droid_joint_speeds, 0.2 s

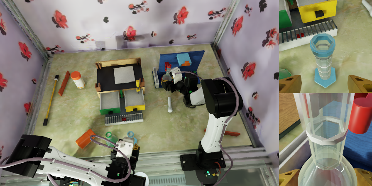R joints 3 112 39 49 -27 -12, 449 -204 54, 79 50 -35, 53 -85 1, 54. L joints -107 89 50 -50 -60 -88, 71 28 112, 83 -24 -50, -28 -96 -1, 49. Camera -117 -19 841, 52 -2 -85, -7 -100 -2

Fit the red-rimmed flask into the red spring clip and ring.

[0.01, 0.06, 0.11, -0.05, 0.00, 0.00, 0.86, 0.00, 0.00, 0.00, 0.00, 0.00, 0.00, 0.47]
